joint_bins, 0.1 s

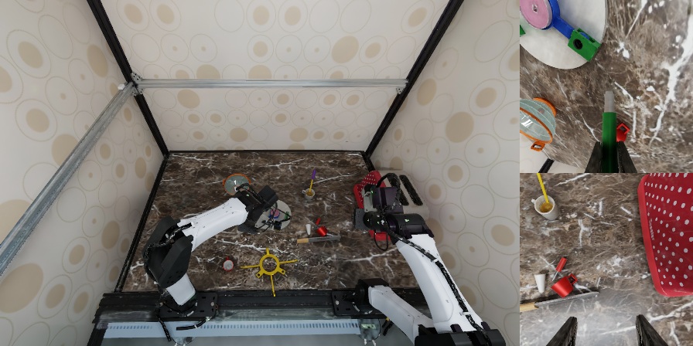R joints 2 53 53 -58 5 7, 238 -311 189, 53 -6 -85, -11 -99 0, 51. L joints -46 96 72 -57 -17 58, 265 95 112, 32 8 -94, -92 25 -29, 11. Camera -120 66 885, 63 -2 -77, -2 -100 1

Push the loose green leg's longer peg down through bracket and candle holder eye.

128 128 128 128 128 128 138 124 136 137 121 120 133 15
